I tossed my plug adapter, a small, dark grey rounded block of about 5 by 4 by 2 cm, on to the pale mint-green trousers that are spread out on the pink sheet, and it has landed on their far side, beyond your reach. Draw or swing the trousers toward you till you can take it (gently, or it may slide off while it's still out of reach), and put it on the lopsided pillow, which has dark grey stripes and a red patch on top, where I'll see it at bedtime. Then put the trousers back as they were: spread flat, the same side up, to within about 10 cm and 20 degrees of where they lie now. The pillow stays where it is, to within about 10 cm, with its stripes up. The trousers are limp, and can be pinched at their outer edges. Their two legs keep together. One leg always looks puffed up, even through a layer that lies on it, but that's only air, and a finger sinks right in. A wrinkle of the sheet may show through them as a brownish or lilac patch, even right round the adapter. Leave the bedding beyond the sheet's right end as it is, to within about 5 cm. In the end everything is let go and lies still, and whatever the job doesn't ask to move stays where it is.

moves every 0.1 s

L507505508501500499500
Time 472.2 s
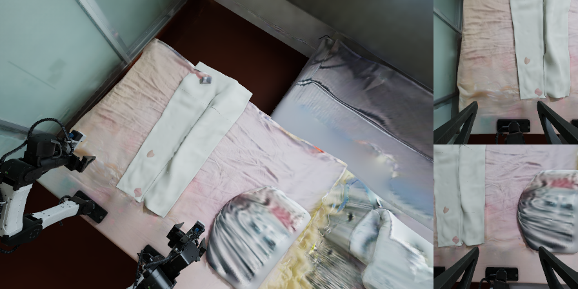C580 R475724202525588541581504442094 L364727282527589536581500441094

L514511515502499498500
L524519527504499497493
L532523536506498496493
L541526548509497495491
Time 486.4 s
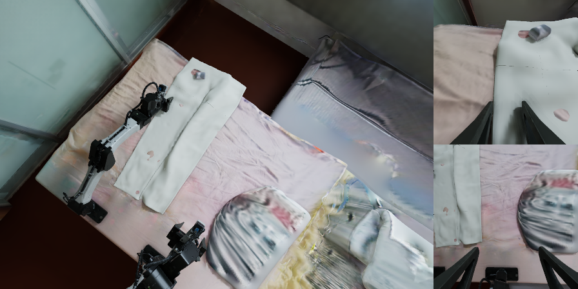C580 R475724202525588541581504442094 L431797372540558571587499451046

L505499495
L505499495
L506499496
L506499496
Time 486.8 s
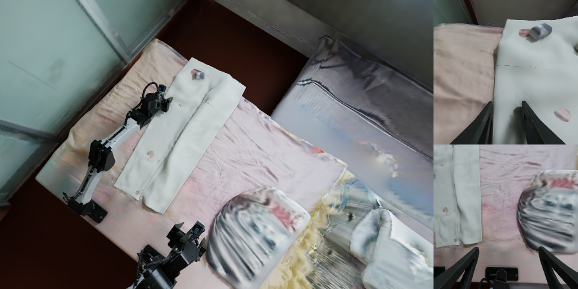C580 R475724202525588541581504442094 L431797371539558571588500452046

L505499497
L504498498
L503498499
L499498501500501500517
L494498503501501500517
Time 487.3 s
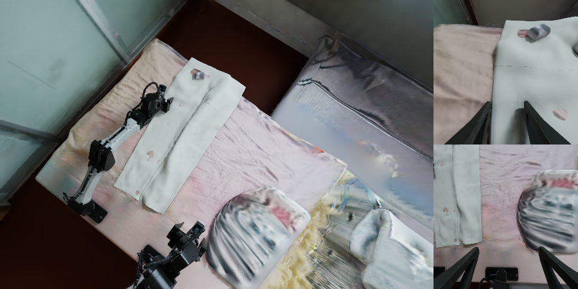C580 R475724202525588541581504442094 L431796371539559571587500452057

L494500503500500500508
L494501504
L495501505
L495500505
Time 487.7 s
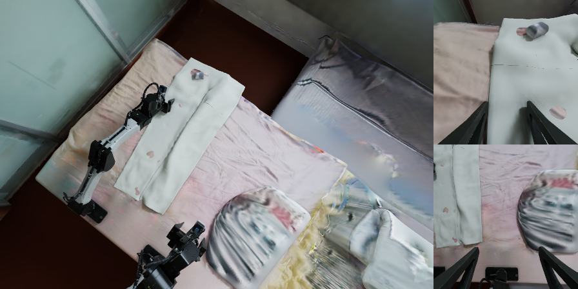C580 R475724202525588541581504442094 L431797370539560570587500451062

L495499505
L495499506501500499480
L496500505501500499480
L495501505501500499469
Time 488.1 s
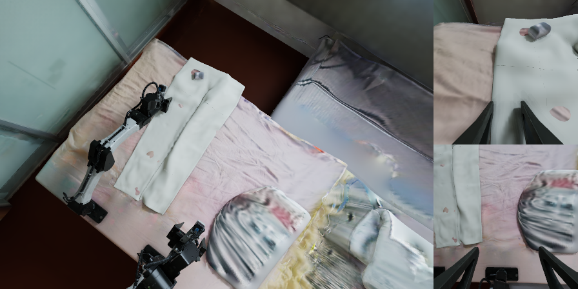C580 R475724202525588541581504442094 L430796371538560571588500452038

L500501502501501499479
L502502501501502499489
L506501498
L506501498
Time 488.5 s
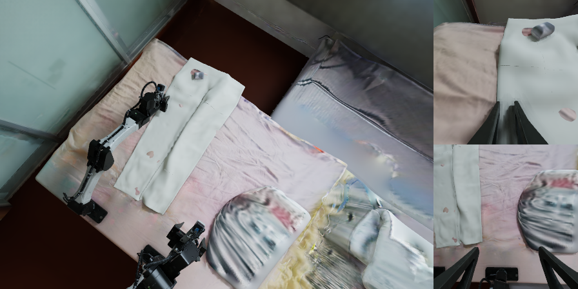C580 R475724202525588541581504442094 L428797372538559571588501453023

L506500498
L505500499501501499477
L505500499500501499477
L504502498500501499491
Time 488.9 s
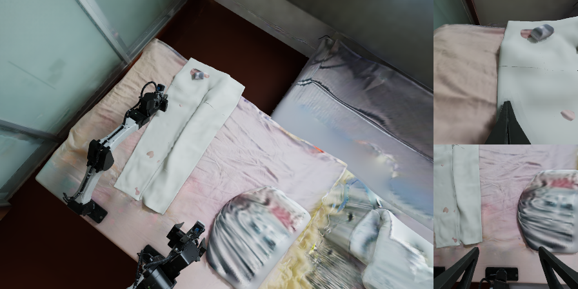C580 R475724202525588541581504442094 L429796372538559572588501452000

L503501498
L503501499
L502501499
hold
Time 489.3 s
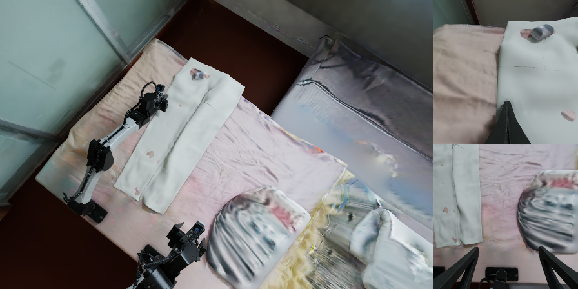C580 R475724202525588541581504442094 L429797372538558572588501452000

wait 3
L502491499
L503482499499499500500
L502473499
L502463499
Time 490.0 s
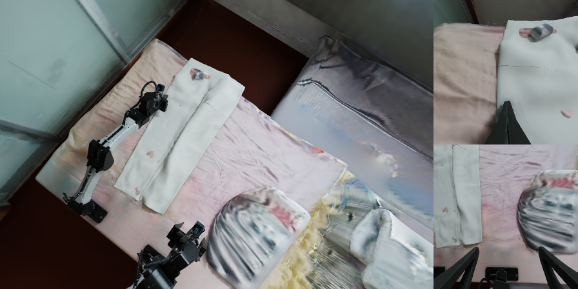C580 R475724202525588541581504442094 L429796371538560570588501452000

L502461501501499499514
L503458503503499498510
L500458507505498497525
L497458511506498497517
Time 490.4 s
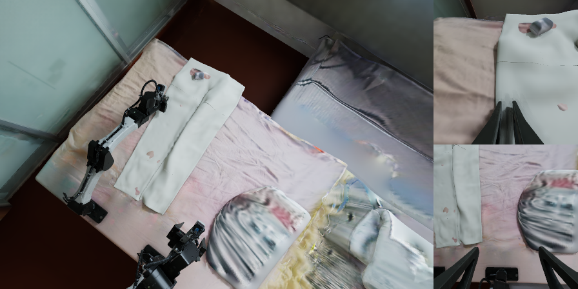C580 R475724202525588541581504442094 L428796370538564567587500451022

L494462514507498497525
L492466516507498497516
L495473515507498497511
L494481515508497497500
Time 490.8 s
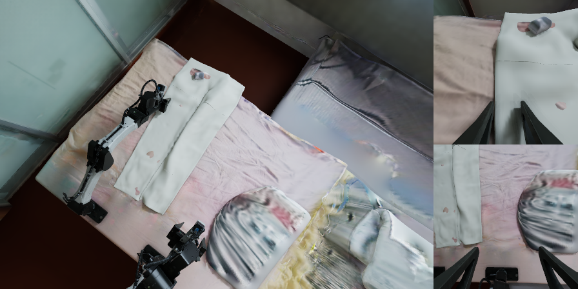C580 R475724202525588541581504442094 L429796369539565566587499450043

L495487515508497497500
L494493515508497497500
L494495514507497498500
L493498513506496499500
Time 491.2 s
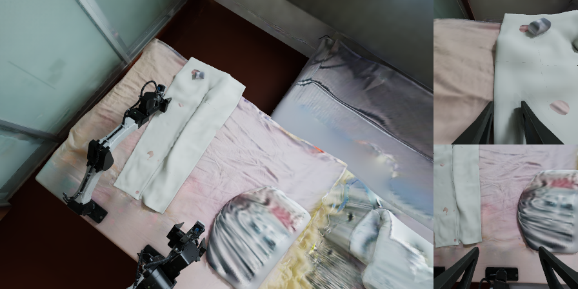C580 R475724202525588541581504442094 L429797370541562567586498450044

L492498512505496500500
L491498511504496500500
L491498511504496500500
L491498511504496500500
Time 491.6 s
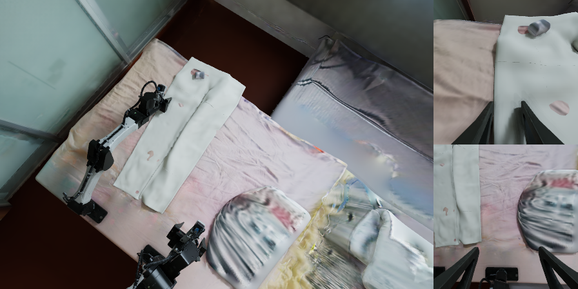C580 R475724202525588541581504442094 L429797370541561568586498450044

L491498511504496500500
L491498511504496500500
L492498510503497500500
L492498509503497501500
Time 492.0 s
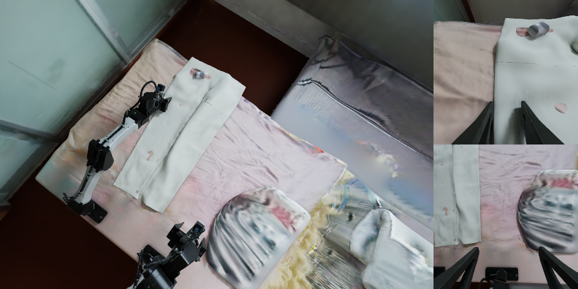C580 R475724202525588541581504442094 L429797371541560569586498450044

L493499508502497501500
L494499507502497501500
L495499505
L496499504
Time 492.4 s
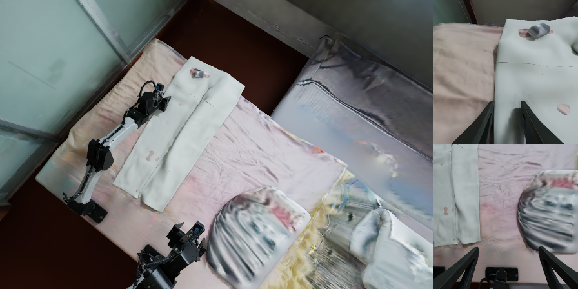C580 R475724202525588541581504442094 L428796372540559570587499451044

L497499503
L498500502
hold
hold
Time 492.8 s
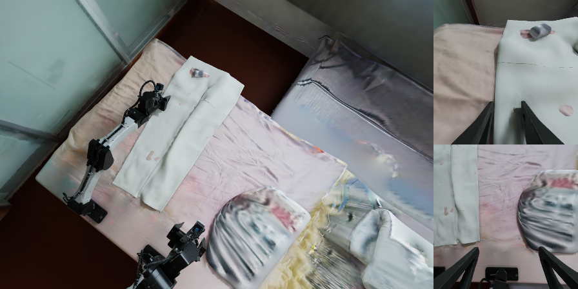C580 R475724202525588541581504442094 L428796373539559571588500452044

hold
hold
L498500500500501500510
L496500502500501500510
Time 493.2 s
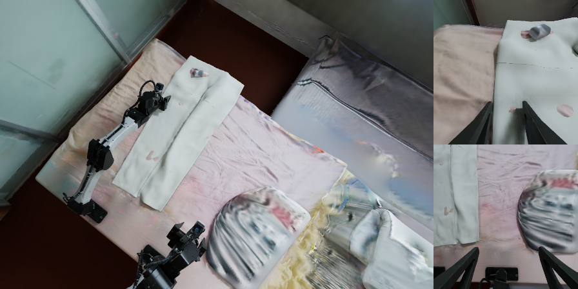C580 R475724202525588541581504442094 L428796373539558572588500452050

L493501503499501500508
L490501504
L491501503
L494501501
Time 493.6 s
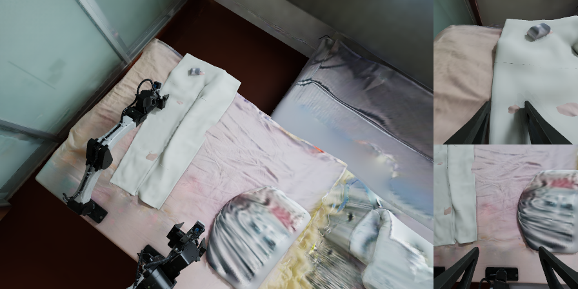C580 R475724202525588541581504442094 L424796375537558572589501454055

L499501498
L503501496499503499500
L505501495498503499500
L506501494498503499500
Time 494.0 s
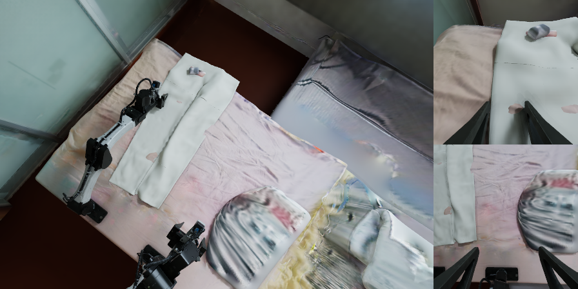C580 R475724202525588541581504442094 L422796376537558573589501454055

L506501494498503499500
L506501494498503499500
L506501494498503499500
L505501495498503499500
L504501495
L504501495
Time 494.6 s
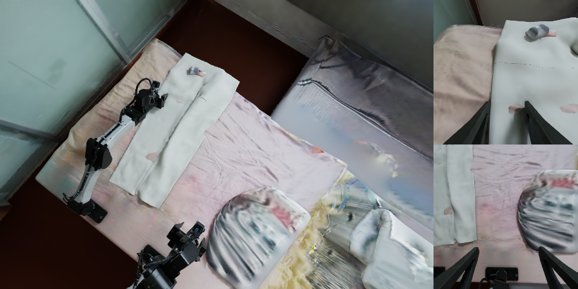C580 R475724202525588541581504442094 L423796376538558572589501454055

L504501495
L503501496
L503501496
L503500496
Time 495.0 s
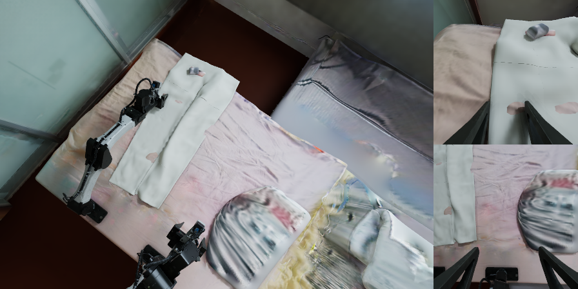C580 R475724202525588541581504442094 L423796376538558572588500453055

L503500497
L503500497
L502500497
L501500497
L501500498
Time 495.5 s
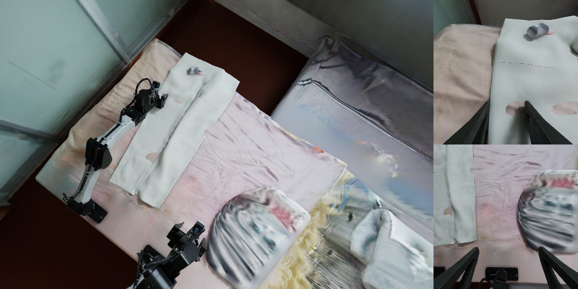C580 R475724202525588541581504442094 L423797376538558572588500453055

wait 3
L500493498
L501487498
L501476499
L500465500
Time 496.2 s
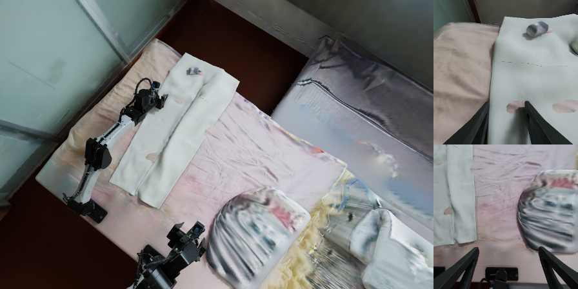C580 R475724202525588541581504442094 L423796375538560570588500452055

L500454500
L499445500503499499500
L496440496503500500500
L495433494504501499500
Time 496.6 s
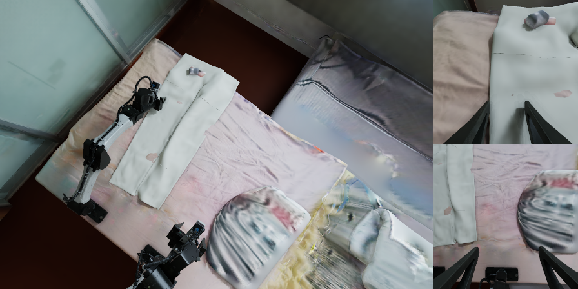C580 R475724202525588541581504442094 L421796371536568564588499452055

L493434490506500498500
L491440487508500496500
L495452494509499496500
L502457507512499494500
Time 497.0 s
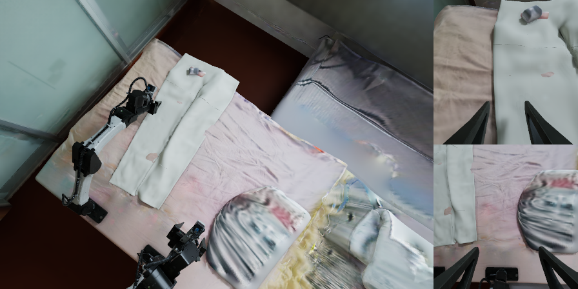C580 R475724202525588541581504442094 L416789362534573559587499450055

L508458518514498493500
L508459518514498493500
L508457519515498493500
L508457519515498493500
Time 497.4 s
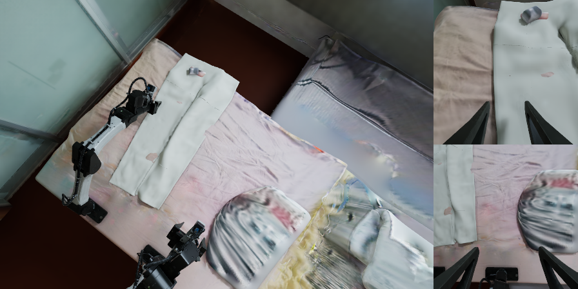C580 R475724202525588541581504442094 L416788362535572560587499450055

L508459518514499493500
L507464515512499494500
L505473512509499496500
L503484509506499498500
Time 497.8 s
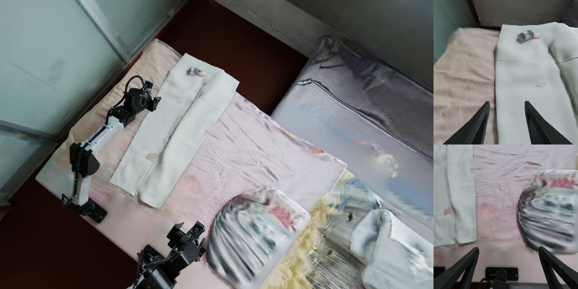C580 R475724202525588541581504442094 L418779365538565566587499450055

L502494506503499499500
L501497504
L501498503
L501500502
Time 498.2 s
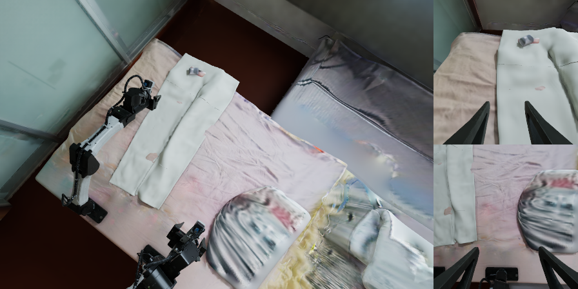C580 R475724202525588541581504442094 L418777367538563568587500451055

L501503501
L500505500
L500506499
L500508499
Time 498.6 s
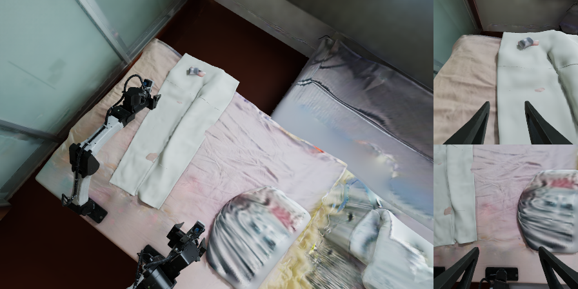C580 R475724202525588541581504442094 L419776367539562568587500451055

L500508499
L500508499
L498509503499500501505
L497511507499500501505
L494517513499500501514
L491527516497500502511
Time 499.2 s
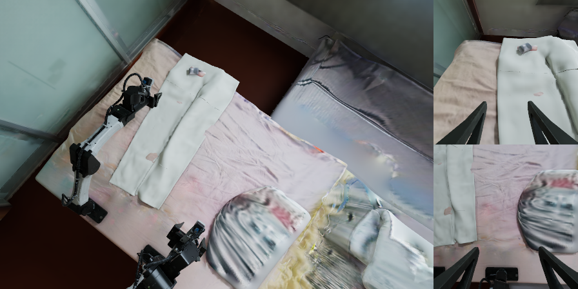C580 R475724202525588541581504442094 L420773369540559570587500451067

L491540514496501503513
L487546514495501503508
L486549509494500503506
L489545507496500501500
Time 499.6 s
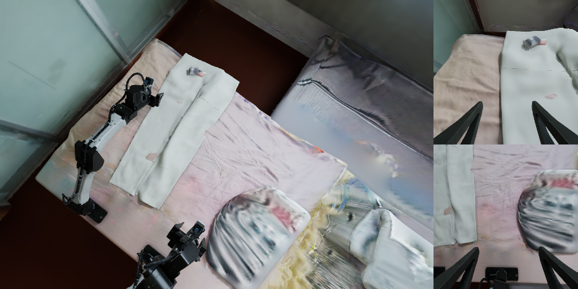C580 R475724202525588541581504442094 L418783373537562569588501452078

L494539504497501500500
L496536502
L495538500497502500500
L494542498496502501500
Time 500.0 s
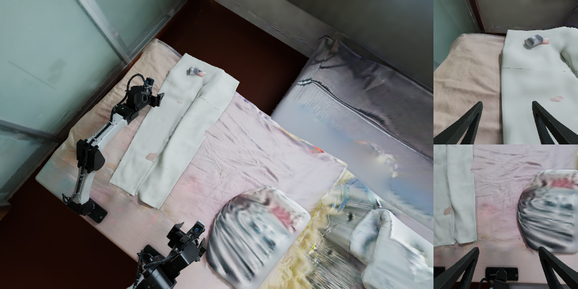C580 R475724202525588541581504442094 L418785374538560571588501452078

L494541498495501501500
L493538498495501501500
L493534498495501501500
L493530498495501501500
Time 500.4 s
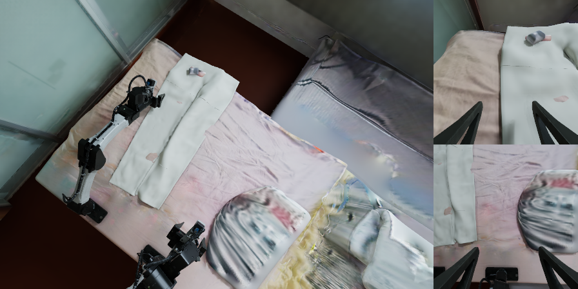C580 R475724202525588541581504442094 L418788374538560571588501452078

L493529497495501501500
L493529497495501501500
L493529497495501501500
L493530497495501501500
L493528497495501502500
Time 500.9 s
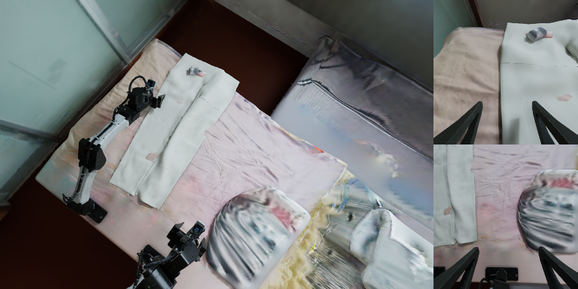C580 R475724202525588541581504442094 L417792374538561569587501451078

L494520497496501501500
L497507499
L501497499
L501497499
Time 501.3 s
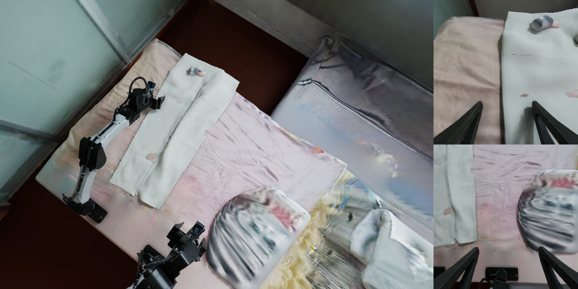C580 R475724202525588541581504442094 L416796374539563568587500451078

L500497499
L500497499
L500497499
L500498499
L500498499
L500498499
L500498499
L500498499
L500498500500500501485
L499498501500500501485
L498498501500499501476
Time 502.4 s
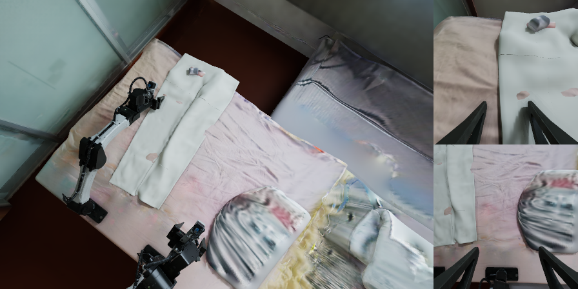C580 R475724202525588541581504442094 L417796373540563567586499449065

L497499502501498501484
L496499502501498501478
L495499502501498502486
L495500502500498502479
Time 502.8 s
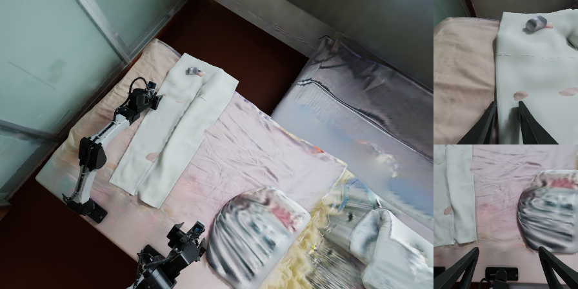C580 R475724202525588541581504442094 L418796373541562566586498449034

L495500502500498502486
L495500502500497502492
L497500500
L498500500
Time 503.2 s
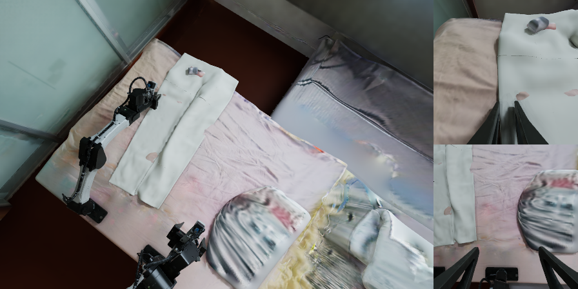C580 R475724202525588541581504442094 L417796374540562567586499450023

hold
L499500499499499501476
L499500499499500500476
L501501498499501500491
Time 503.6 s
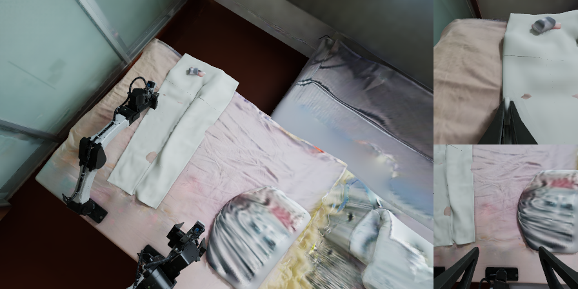C580 R475724202525588541581504442094 L415796375537562569588501452009

L503501497499502499491
L503501497499502499491
L503501497
L502501498
L502500498
L502500498
L502500498
L502500498
L502501498
L502500498
L501500498
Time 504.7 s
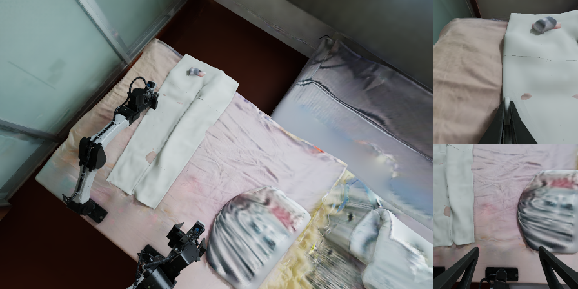C580 R475724202525588541581504442094 L416796374538562568587501451009

L501500499
hold
hold
hold
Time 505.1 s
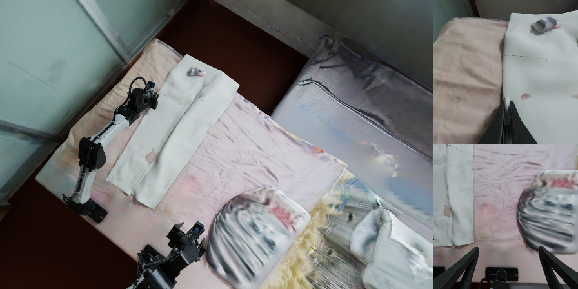C580 R475724202525588541581504442094 L416796374538563568587500451009

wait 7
R504504508501500499500 L505499496500501500492
R507509516502500498500 L511498491500503500491
R513515527504500497500 L517498485500504500491
R518519537505500496500 L521498482500505500491
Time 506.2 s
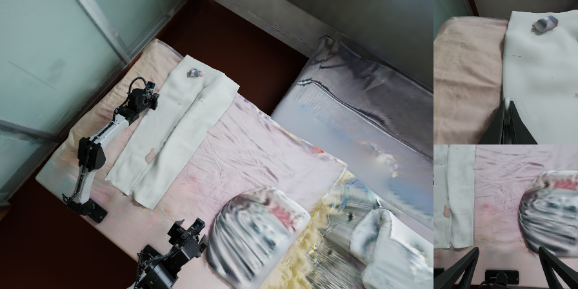C580 R476727206524587542582505443094 L416796373539563567587500450009

R525522548507501495500 L531497476501507500492
R531524557509501493500 L539497471501509500491
R535526563511502492500 L547496464502511499492
R537526566512502490500 L550495461502512499492
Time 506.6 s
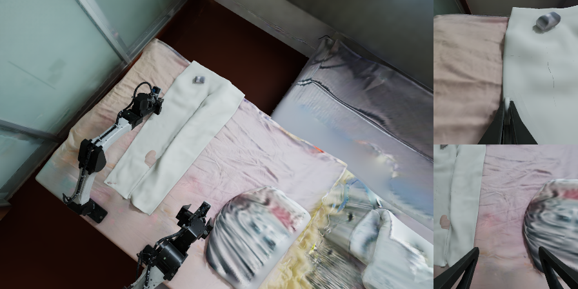C580 R482737221525585546583505445094 L424796364542565563583500445009

R538524568513502489500 L551494458502513498491
R538523570514502489500 L551493457503513498492
R538523570514502489500 L550493456503513498492
R538523570514502489500 L550493455503514497492
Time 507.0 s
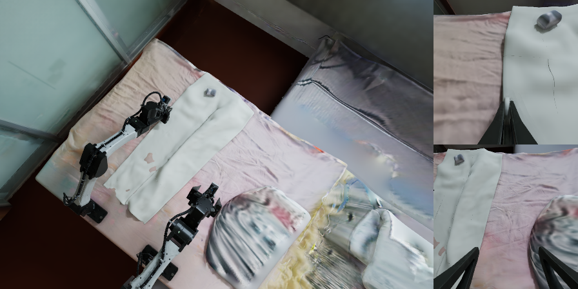C580 R491748240530579553584505446094 L437797351549566558576500435009

R537523570514502489500 L549493453503514497491
R536522570514502489500 L547493452503514497491
R536519570515502489500 L545492450503514497492
R537513572516502488500 L544492449503514497491
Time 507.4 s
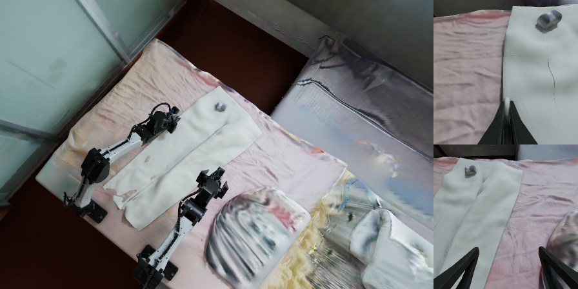C580 R499763258533574558585504447094 L448797337555566551568500426009

R538508573518502487500 L541492449503513496492
R537507573518501487500 L540492450503513496492
R535509571517501488500 L536492454503512496492
R533510569516501489500 L534492458503511496492
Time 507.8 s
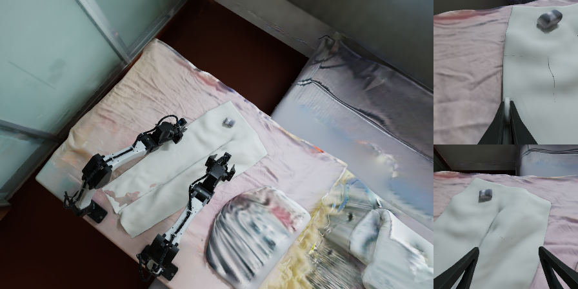C580 R509772278538565566586503449094 L458797322561566544559500419009

R529507561514502490500 L529492463502509496492
R525505553513502491500 L526492467502509496491
R521502544512502492500 L523492470502508496491
R518501538511502493500 L521492472502507496491
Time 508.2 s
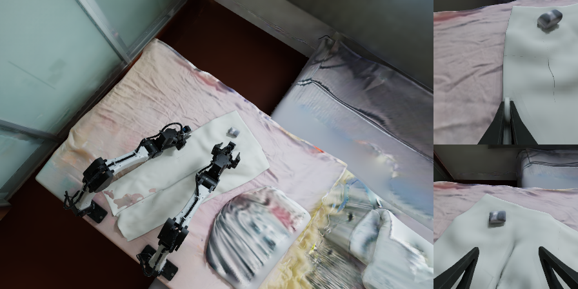C580 R515778293541557571586502449094 L463797313564566540553500415009

R512499526508502495500 L517492479502505496491
R507496517506502496500 L515492485502504496492
R504493511505502497500 L512492491502503496492
R504492510505501497500 L511492494503503496491
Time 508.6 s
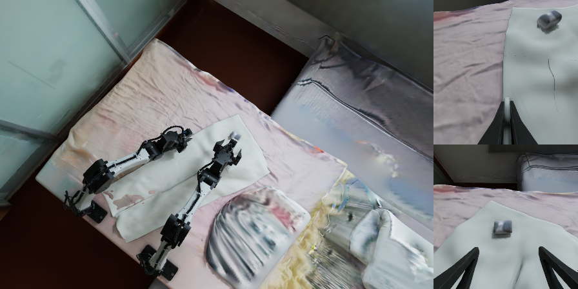C580 R517779296542555572586501449094 L464797310565566538551500414009

R504493509505501497500 L511492494503502496491
R503495509505501497500 L511492494503502496491
R502497507504501498500 L510492495502502496492
R501499505502501499500 L509491496502502497491
